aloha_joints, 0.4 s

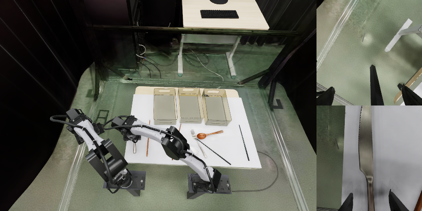R joints 64 143 126 -67 11 57, 247 215 27, 21 1 -98, 13 -99 1, 49. L joints 46 81 62 -57 3 11, 206 433 125, 21 15 -97, 57 -82 0, 92. Camera -154 48 981, 56 2 -83, 4 -100 0
[0.797, 1.417, 1.087, -0.999, 0.053, 0.199, 1.00, 1.122, 2.493, 2.191, -1.172, 0.199, 0.990, 0.53]

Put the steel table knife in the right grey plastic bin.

[0.797, 1.417, 1.087, -0.999, 0.053, 0.199, 1.00, 1.121, 2.500, 2.156, -1.136, 0.178, 0.972, 0.55]
